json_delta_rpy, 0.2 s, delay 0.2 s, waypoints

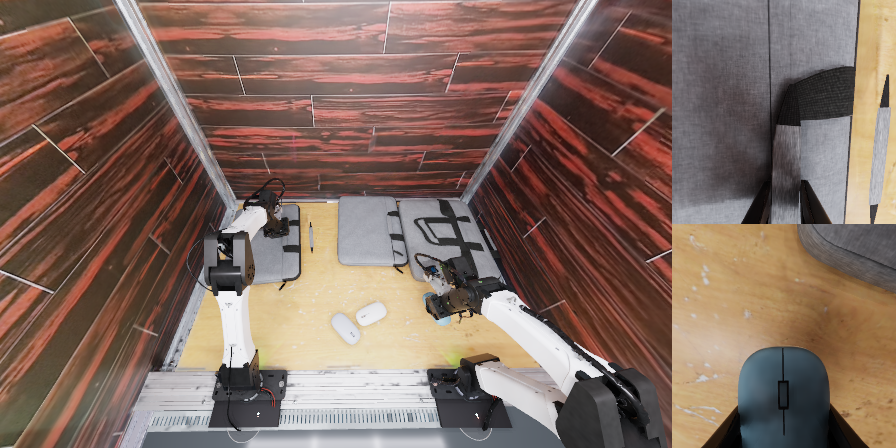R 197 -265 68, 18 5 -98, 31 -95 1, 56. L 515 280 44, 31 -17 -94, 9 -97 20, 19. Camera -46 59 801, 63 0 -78, -1 -100 -1

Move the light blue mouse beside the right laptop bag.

{"right": {"position": {"x": -6.1, "y": -53.5, "z": -3.0}, "rotation": {"roll": 0.9, "pitch": -1.1, "yaw": -3.8}, "grip": 0.54}, "left": {"position": {"x": -5.4, "y": -2.3, "z": -4.8}, "rotation": {"roll": -0.3, "pitch": 1.3, "yaw": -0.4}, "grip": 0.00}}
